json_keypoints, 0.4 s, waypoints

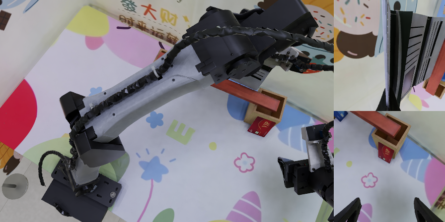R 273 -237 173, 47 32 -82, 58 -81 1, 76. L 422 -7 336, 74 4 -67, -67 2 -74, 3. Camera 55 1 811, 28 14 -95, 44 -90 0
{"right": {"points": [216.2, -275.7, 271.2, 244.6, -197.8, 171.9, 300.5, -276.4, 173.2]}, "left": {"points": [333.0, -11.9, 416.2, 414.2, -7.2, 327.2, 429.5, -7.5, 344.0]}}

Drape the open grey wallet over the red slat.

{"right": {"points": [216.0, -275.7, 271.0, 244.3, -197.9, 171.7, 300.2, -276.5, 172.9]}, "left": {"points": [350.4, -4.7, 428.7, 438.1, -3.7, 346.3, 450.5, -3.5, 361.9]}}
